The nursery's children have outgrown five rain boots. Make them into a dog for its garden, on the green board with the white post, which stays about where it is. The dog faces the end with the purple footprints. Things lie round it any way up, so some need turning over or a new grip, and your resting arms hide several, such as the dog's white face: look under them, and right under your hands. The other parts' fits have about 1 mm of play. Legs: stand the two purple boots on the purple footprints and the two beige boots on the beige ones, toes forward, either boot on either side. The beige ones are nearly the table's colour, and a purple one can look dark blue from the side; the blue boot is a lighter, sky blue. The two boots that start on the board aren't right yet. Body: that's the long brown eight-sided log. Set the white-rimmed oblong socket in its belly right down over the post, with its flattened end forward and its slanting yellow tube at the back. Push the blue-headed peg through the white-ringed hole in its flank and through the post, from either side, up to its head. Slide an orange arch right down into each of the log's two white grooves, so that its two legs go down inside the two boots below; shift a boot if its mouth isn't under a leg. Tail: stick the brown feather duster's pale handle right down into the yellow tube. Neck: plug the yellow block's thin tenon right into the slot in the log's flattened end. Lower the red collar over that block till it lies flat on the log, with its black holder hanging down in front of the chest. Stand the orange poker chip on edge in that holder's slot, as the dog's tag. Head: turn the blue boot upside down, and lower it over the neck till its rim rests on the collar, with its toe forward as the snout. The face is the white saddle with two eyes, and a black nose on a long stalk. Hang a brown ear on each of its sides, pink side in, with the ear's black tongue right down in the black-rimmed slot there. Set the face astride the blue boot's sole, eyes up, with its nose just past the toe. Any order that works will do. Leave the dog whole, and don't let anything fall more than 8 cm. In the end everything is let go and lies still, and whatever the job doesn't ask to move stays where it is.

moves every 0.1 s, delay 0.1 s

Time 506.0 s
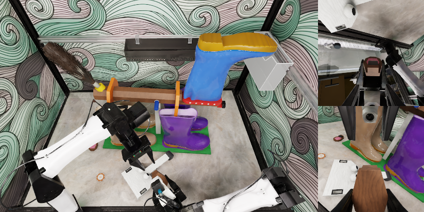C550 R500676302461533586583473548049 L490662309547580463583474549040

R498496499
R498498499
hold
hold
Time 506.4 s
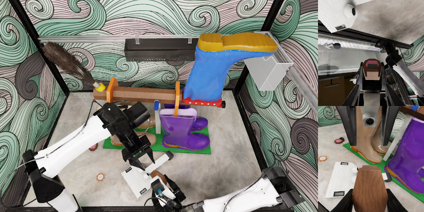C550 R499675302460532586584474548049 L490662309547580463583474549040

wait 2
L503506498
L506511496500501499500
L507514494
L504512495
L503508496
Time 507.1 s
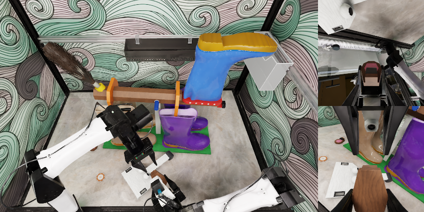C550 R499675302460532586584474548049 L492665308547580463584473548040

L502507496
L501507496
L501506495
L501506495
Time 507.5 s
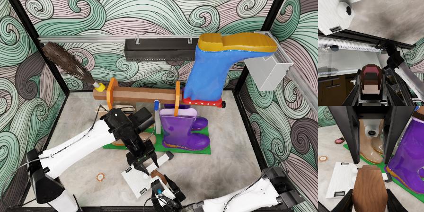C550 R499675302460532586584474548049 L494667307547580463584473548040

L500505495
L499504496
L498502497
L497501497500499500495
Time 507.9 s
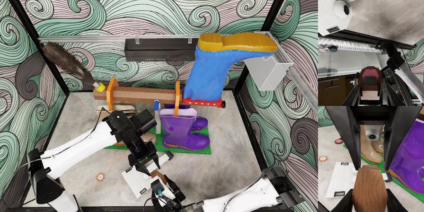C550 R499675302460532586584474548049 L495669306547580463584473548040

L496500496500500500495
L495499496500500500494
L495499496
L495499497
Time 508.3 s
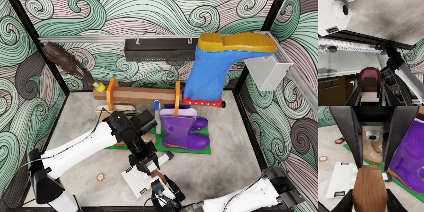C550 R499675302460532586584475548049 L495669306547580463584473548033

L496499497
L497498498
L498499499
L499500499499500500495
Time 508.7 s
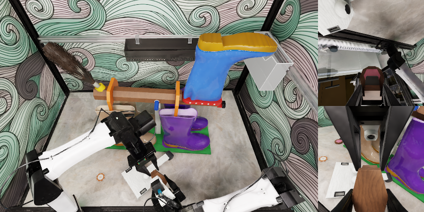C550 R499675302460532586584475548049 L494669306547580463584473548032

L500501500499500500495
L500501500499500500490
L500500500499500500492
hold
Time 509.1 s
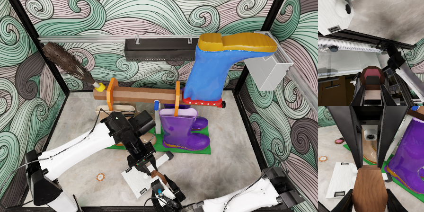C550 R499675302460532586584475548049 L494669305547580463584473548023

hold
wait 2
L501500499500500500495
L501500499500500500495
L501500499500500500495
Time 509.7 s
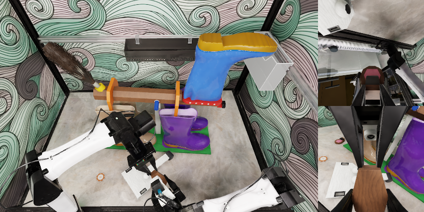C550 R499675302460532586584475548049 L494669306547580463584473548022

L500500500500500500505
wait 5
R500500500500500500518
R500500500500500500518
R500500501500500500511
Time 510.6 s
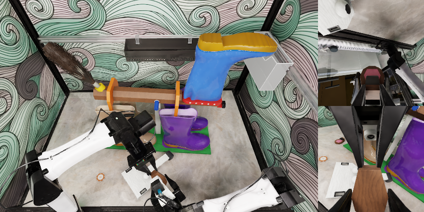C550 R499675302460532586584475548060 L494669306547580463584473548022

R500500500
hold
R500500500
R499488497
R498476493
R496465490
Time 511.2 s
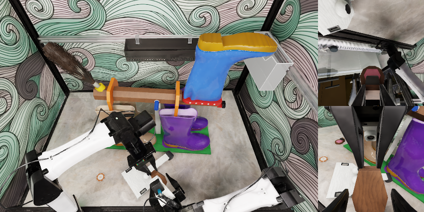C550 R498673301460532586584475548066 L494669306547580463584473548022

R499464490
R508475497497502499500
R516485503492503500500
R523492509485505503500
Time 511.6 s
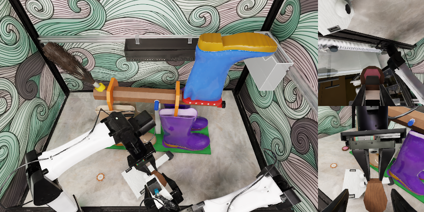C550 R496661297458533584585481550066 L494669306547580463584473548022

R526493510480506505500
R528495512477507507500
R528499511475508507500
R527505510475508506500
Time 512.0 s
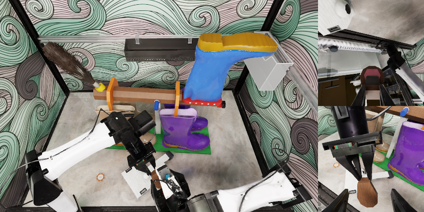C550 R502657300459545579588497547066 L494669306547580463584473548022

R525506509474508506500
R523509507474508507500 L498508499502498505500
R522510506474508508500 L495516497505496510500
R519512504474508508500 L491527496509494515500
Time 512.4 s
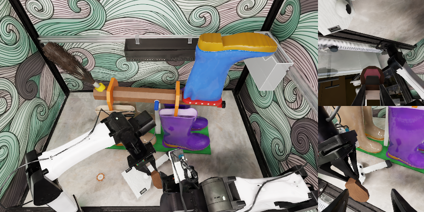C550 R509657305463560571592515536066 L494670305546581463584475548022

R516512503474508508500 L487531497513492518500
R513513502474508509500 L485531500516490519500
R511514500475507509500 L485530503517489519500
R510515498475507510500 L486528506517489518500
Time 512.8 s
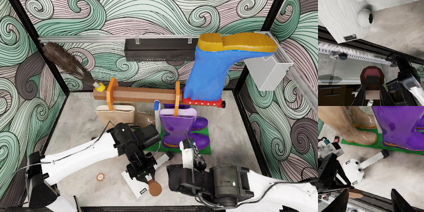C550 R515660309465573559594530518066 L491680300531591471586486549022

R508515497475506511500 L486527507516489517500
R507516496475506511500 L487523507515489515500
R506517495475506512500 L487522507514490514500
R505519493475506511500 L487520506513491513500
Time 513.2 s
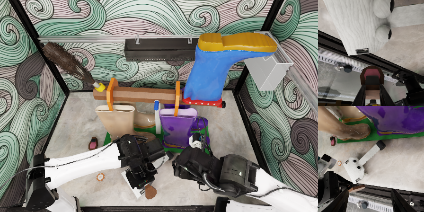C550 R520663311464581546591542497066 L487688299516597484584495554022

R505520492475505511500 L487520506513491512500
R505519491475505512500 L487523505512492512500
R506520491475505512500 L488525505512493511500
R506519489475504512500 L492518507509494508500
